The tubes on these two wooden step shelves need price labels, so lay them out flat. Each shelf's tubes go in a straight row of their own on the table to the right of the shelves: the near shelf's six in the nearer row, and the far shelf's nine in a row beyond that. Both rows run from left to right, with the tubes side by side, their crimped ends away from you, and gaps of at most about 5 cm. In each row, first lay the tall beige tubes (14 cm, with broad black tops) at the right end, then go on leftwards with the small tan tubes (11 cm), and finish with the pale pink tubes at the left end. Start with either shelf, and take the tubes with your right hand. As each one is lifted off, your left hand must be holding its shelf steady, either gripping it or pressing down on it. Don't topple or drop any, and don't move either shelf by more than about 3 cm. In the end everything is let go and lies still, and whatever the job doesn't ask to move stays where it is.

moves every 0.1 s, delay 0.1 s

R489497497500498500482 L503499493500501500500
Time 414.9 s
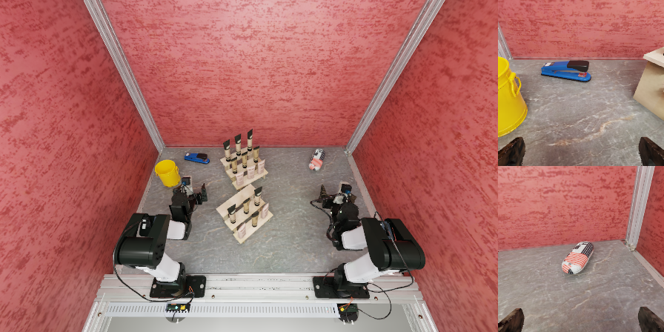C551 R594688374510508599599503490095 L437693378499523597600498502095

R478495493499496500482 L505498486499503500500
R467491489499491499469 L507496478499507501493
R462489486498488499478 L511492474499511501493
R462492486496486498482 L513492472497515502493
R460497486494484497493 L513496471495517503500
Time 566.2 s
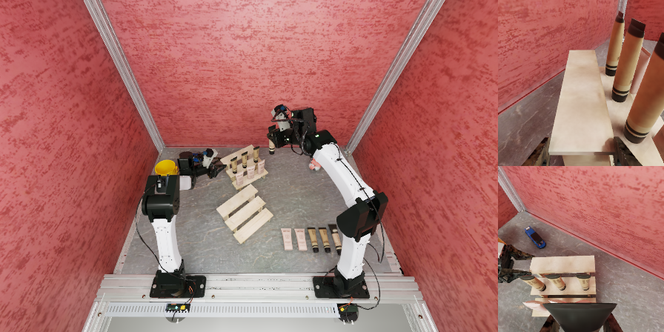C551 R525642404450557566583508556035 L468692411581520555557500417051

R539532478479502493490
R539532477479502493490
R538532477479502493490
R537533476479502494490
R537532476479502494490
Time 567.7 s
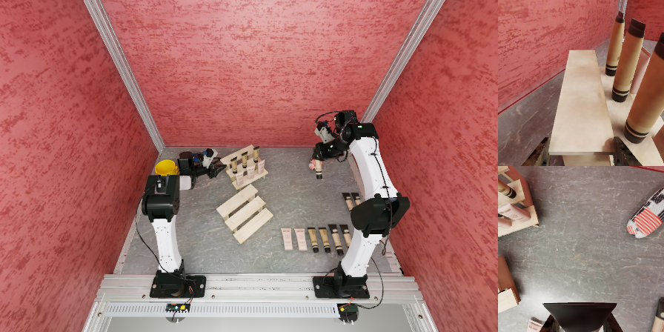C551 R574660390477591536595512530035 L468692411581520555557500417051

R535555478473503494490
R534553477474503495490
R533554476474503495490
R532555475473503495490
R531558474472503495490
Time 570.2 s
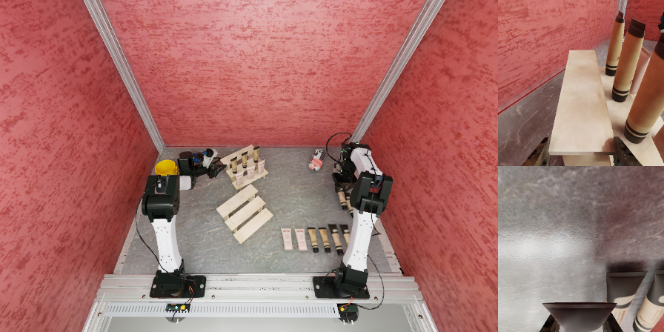C551 R613712383503598480600497501035 L468692411581520555557500417051

R495534470483501503490
R494531469483501503490
R494528470483501503490
R495524471483500503490
R495523471483500503490
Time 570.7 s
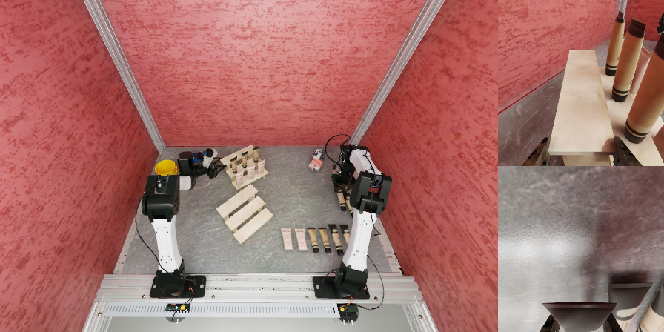C551 R613715383503598480600497501035 L468692411581520555557500417051

R495523471483500503490
R495523471483500503490
R495520472484500503490
R495512476487500502490
R496504484492501502490
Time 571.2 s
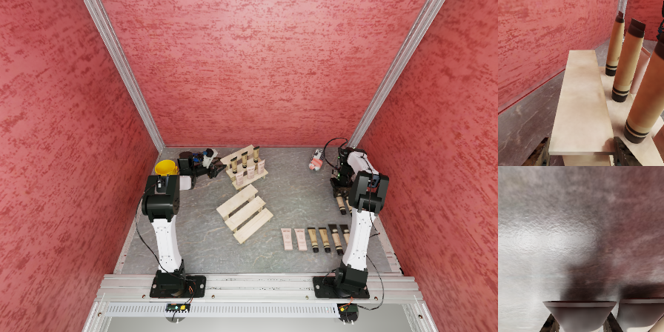C551 R612720378502595468600499502035 L468692411581520555557500417051

R498501492497501501490
R499500496
R499500498
R499500498
R499500498
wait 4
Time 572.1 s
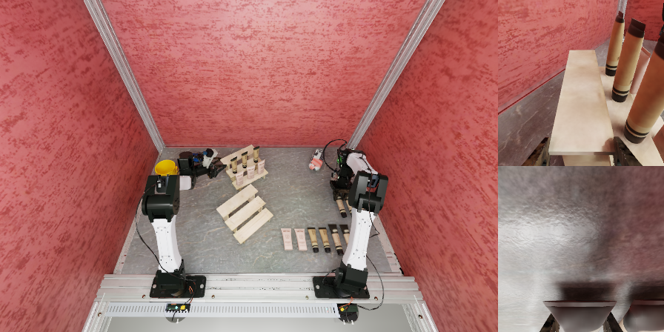C551 R612721376502594466600499501035 L468692411581520555557500417051

hold
hold
hold
hold
R500500501500500500514
R499499502500500500508
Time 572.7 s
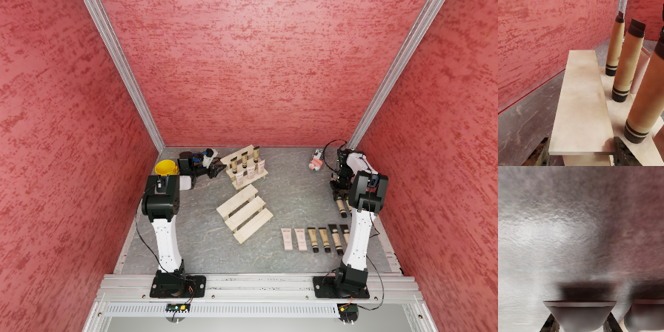C551 R612720375501594465600499501037 L468692411581520555557500417051

R500489502501500500505
R501478503
R500467504504499501500
R500457507508498501500
R493454512517497502500
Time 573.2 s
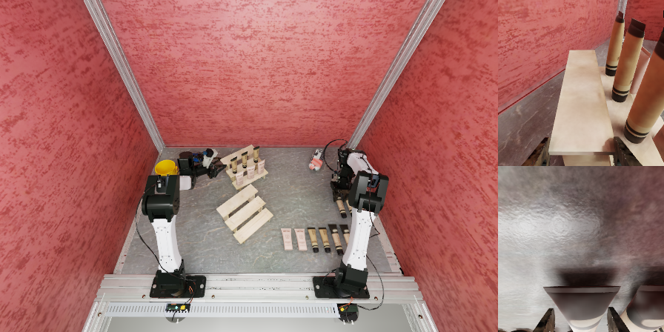C551 R612719373500593462600500501043 L468692411581520555557500417051

R485450516524495503500
R477452519530494504500
R472458527534493504500
R468467531535493504506
R465471535536492505506
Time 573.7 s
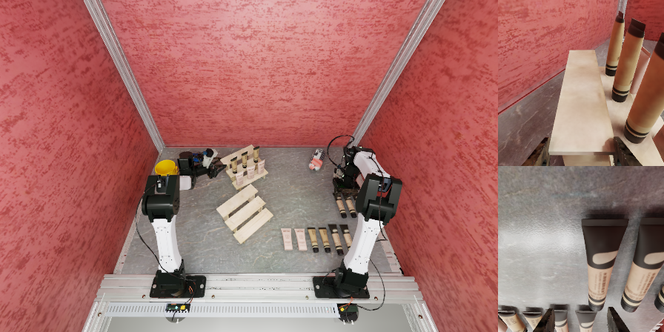C551 R607706371496598481600505502044 L468692411581520555557500417051

R464472537537492505505
R465469539538492505500
R465466540539493505500
R464464542540493505500
R464463542540494505500
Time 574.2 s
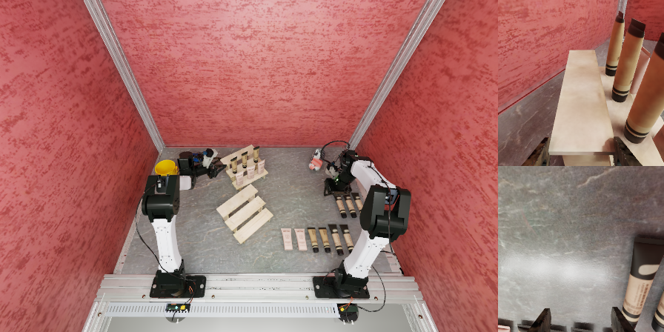C551 R592702373488598513599510513049 L468692411581520555557500417051

R463462543540494506500
R463460543541494506500
R462458544541494506500
R461455544542494506500
R461452545542494507500
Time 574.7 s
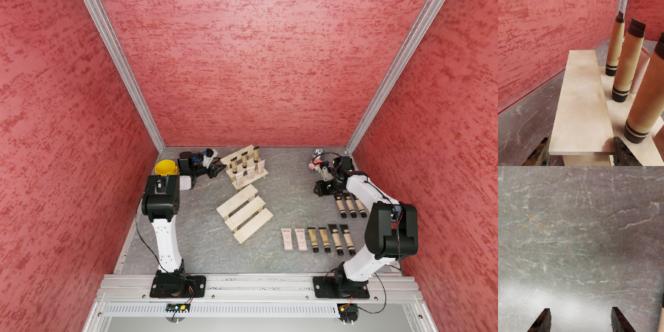C551 R580700377481589542597511522049 L468692411581520555557500417051

R461450544543494507500
R461447543543494508500
R459444543544494508500
R469445539537496507500
R469442538537496507500
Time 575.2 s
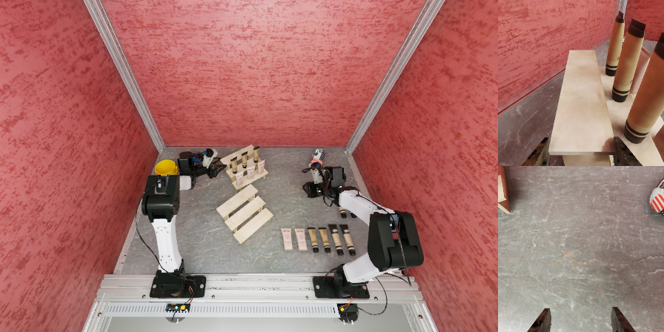C551 R567699382471571564594509532049 L468692411581520555557500417051

R468439537539496508500
R462441534542495508500
R459442533541496508500
R460441535540497508500
R461443535533498507500
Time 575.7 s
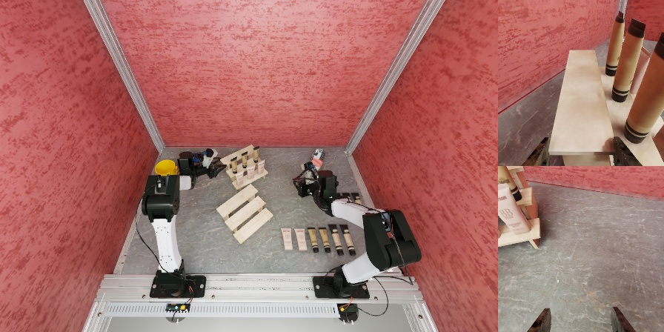C551 R557695387463551578592506539049 L468692411581520555557500417051

R462443532527500506500
R462444530522501505500
R461442532520502505500
R462445532518502505500
R463450530516502505500
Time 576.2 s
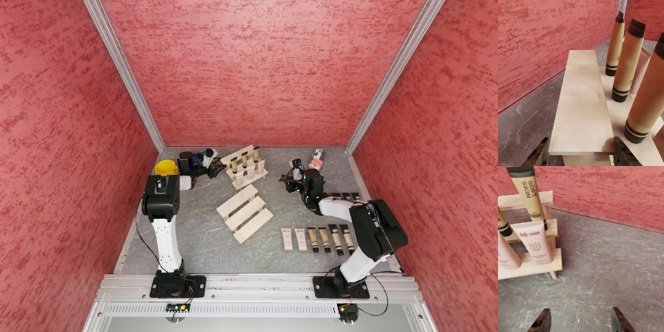C551 R541689394460538583590502543049 L468692411581520555557500417051

R463455528514502505500
R463458527512502504500
R463461527511502504500
R463463526510503504500
R463467526510503504500
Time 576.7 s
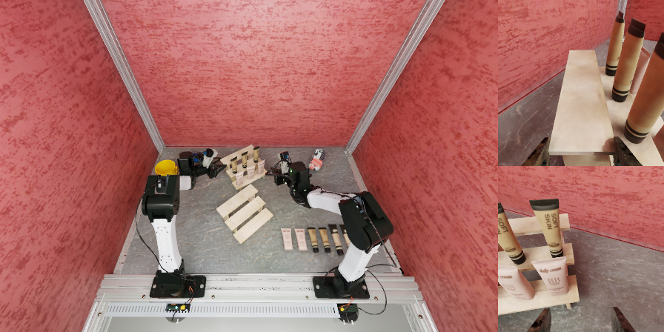C551 R530686400459535584590500543049 L468692411581520555557500417051

R464469526510502504500
R473469521510502505500
R477470521510502505500
R478469520510502505500
R475467521510502506500
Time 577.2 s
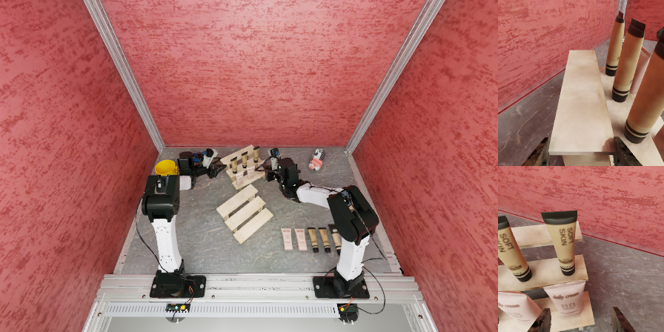C551 R521687405461536585591499542049 L468692411581520555557500417051

R476468518510501506500
R479469516510501505500
R482469515510501505500
R483469515510501505500
R482469515510501506500
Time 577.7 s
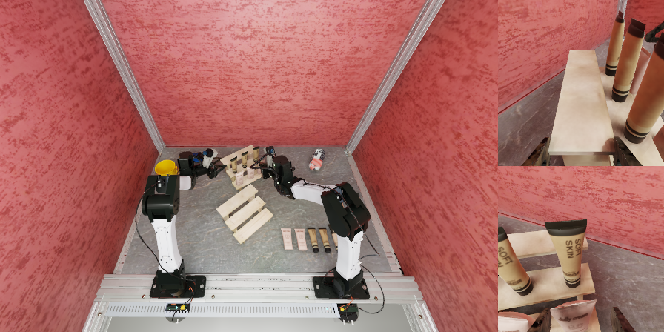C551 R517688409462536585591499542049 L468692411581520555557500417051

R482469515510500506500
R482469515510500506500
R484468512510500506500
R485467511510500506500
R486466509510500506500
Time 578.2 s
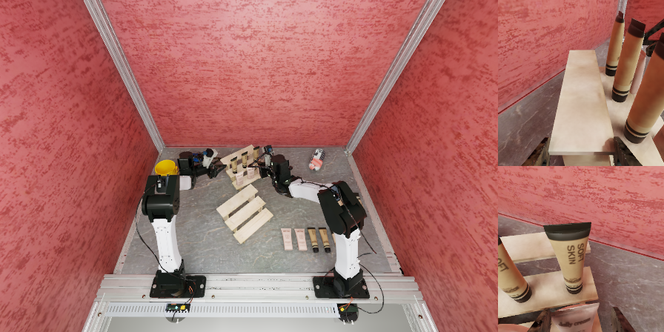C551 R515689411462536585591499541049 L468692411581520555557500417051

R486466509511500506500
R486466509511500506500
R486466509511500506500
R488467508510500505500
R493474507508500504500
R498484505505501503500
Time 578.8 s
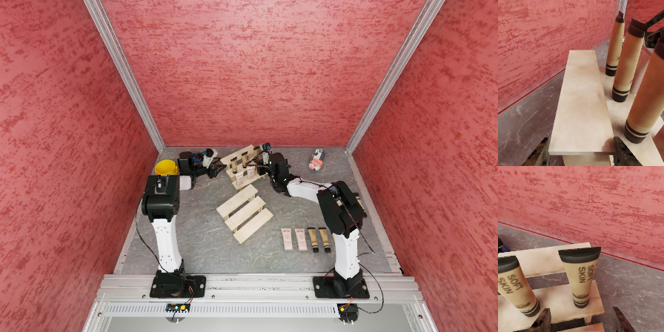C551 R511683413460529587591500542050 L468692411581520555557500417051

R501493502503501502500
R501497501
hold
R501502499
R501503499
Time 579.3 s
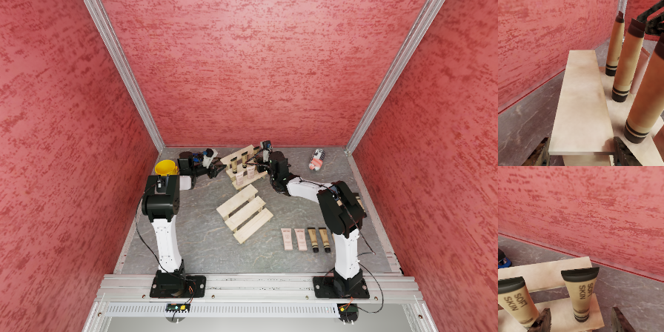C551 R511680414460526588591500541050 L468692411581520555557500417051

R501503499
R501503499
R501503499
R501503499
R501503499
R501503499
R497505506499496499500
R494506512499493499500
R490508518499491499500
R489507522500490499500
R491504520500493499500
R491502515500495499500
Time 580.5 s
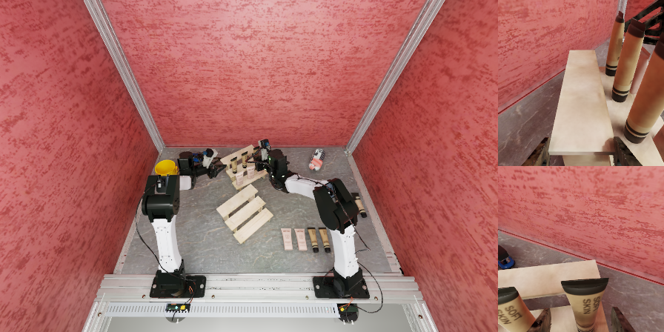C551 R509683418455526585588502547050 L468692411581520555557500417051

R492501509500496498500
R494500507500497498500
R496500505500497498500
R497501504
R498501503500498498496
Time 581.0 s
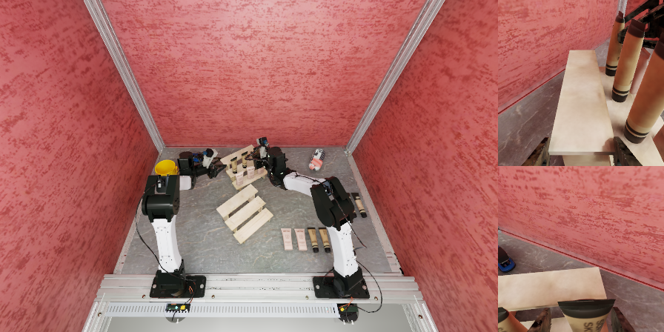C551 R506683421452526584587502549050 L468692411581520555557500417051

R499501503
R499500504500499499492
R499500504500499499494
R499500503500499499479
R500500502500499499482
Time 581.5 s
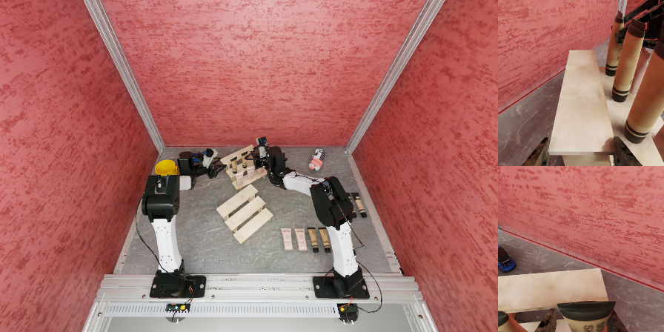C551 R506683422452526584587501550037 L468692411581520555557500417051

R501500501500500499490
R501501501500500499491
R501501501500500500491
R501500501500500500491
R501497501
